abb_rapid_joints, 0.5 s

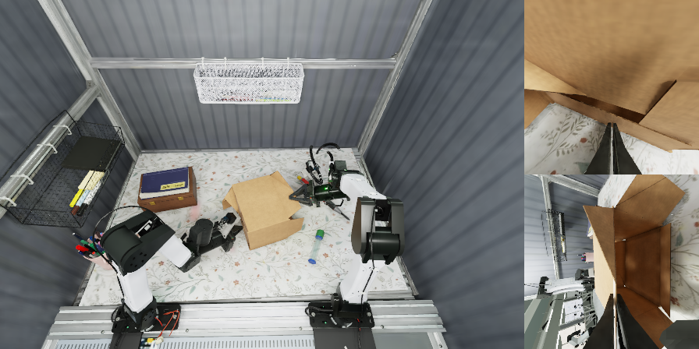R joints -3 105 73 -51 -66 -3, 354 -171 157, 11 91 -40, 13 -41 -90, 3. L joints -39 108 23 61 13 6, 293 28 37, 56 -73 -40, -79 -61 0, 0. Camera -128 -49 877, 64 -1 -77, -2 -100 0
T_ROB_R: MoveAbsJ [-3.1,104.8,72.8,-51.4,-65.7,-3.0], vmax, fine, tool0;
T_ROB_R: g_MoveTo 3.1;
T_ROB_L: MoveAbsJ [-39.4,108.2,23.2,60.6,13.0,5.6], vmax, fine, tool0;
T_ROB_L: g_MoveTo 0.0;

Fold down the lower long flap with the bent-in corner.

T_ROB_R: MoveAbsJ [-3.0,104.7,72.7,-51.1,-64.0,-3.0], vmax, fine, tool0;
T_ROB_R: g_MoveTo 0.0;
T_ROB_L: MoveAbsJ [-14.4,100.7,27.9,35.7,37.6,22.9], vmax, fine, tool0;
